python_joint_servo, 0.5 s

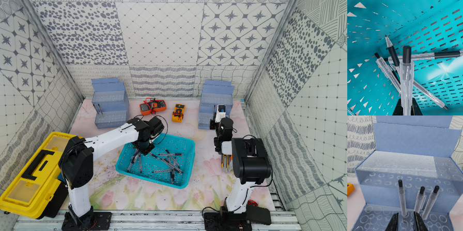R joints 0 106 44 51 1 -3, 501 -314 139, 98 -3 -19, -2 -100 6, 18. L joints -43 111 89 -65 -17 1, 309 90 94, 21 17 -96, -66 -71 -27, 9. Camera -115 -67 888, 63 0 -78, 0 -100 1
right.servo_j([-0.003, 1.842, 0.770, 0.896, 0.011, -0.061])
right.gripper.move(0.018)
left.servo_j([-0.743, 1.934, 1.553, -1.137, -0.296, 0.023])
left.gripper.move(0.009)

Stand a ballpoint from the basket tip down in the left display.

right.gripper.move(0.017)
left.servo_j([-0.746, 1.896, 1.609, -1.202, -0.293, 0.012])
left.gripper.move(0.000)
